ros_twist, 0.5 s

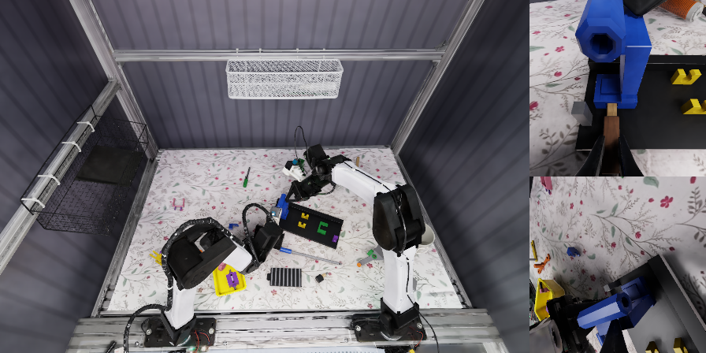R 392 -34 107, 1 64 -77, 48 -68 -55, 0. L 333 13 23, 80 -34 -50, -40 -92 -1, 14. Camera -123 62 872, 63 -1 -78, -2 -100 0

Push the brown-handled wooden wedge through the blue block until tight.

right_twist: {linear: {x: -0.001, y: 0.000, z: -0.001}, angular: {x: 0.00, y: -0.01, z: 0.00}}
right_gripper: {position: 0.000}
left_twist: {linear: {x: 0.010, y: -0.003, z: 0.002}, angular: {x: 0.01, y: 0.04, z: 0.00}}
left_gripper: {position: 0.011}
